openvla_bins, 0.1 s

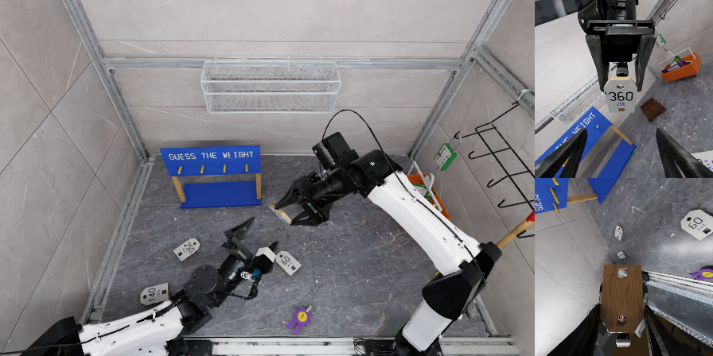R 48 86 694, -74 49 47, 64 72 26, 51. L -12 138 705, 61 -69 39, 64 72 26, 85. Camera 891, 1 -64 -77

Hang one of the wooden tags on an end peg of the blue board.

128 128 128 128 128 128 30 128 128 128 128 128 128 237
